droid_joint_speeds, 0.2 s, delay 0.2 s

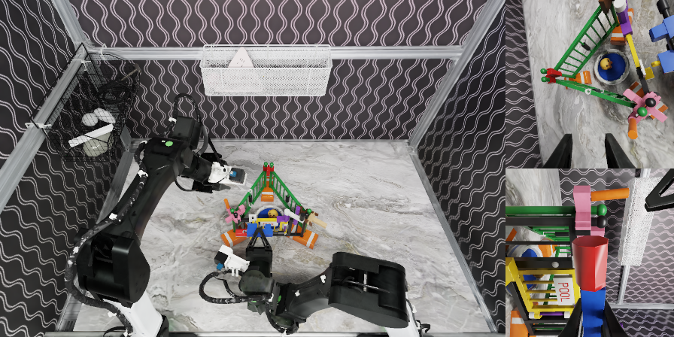R joints 76 118 50 60 76 -82, 257 46 141, 100 0 -1, 1 0 100, 16. L joints -13 97 94 -61 31 91, 369 132 232, 25 -57 -78, -87 22 -44, 33. Camera -125 56 891, 63 1 -78, 0 -100 -1

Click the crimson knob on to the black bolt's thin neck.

[0.00, 0.00, 0.00, 0.00, 0.00, 0.00, 0.99, 0.00, 0.00, 0.00, 0.00, 0.00, 0.00, 0.64]
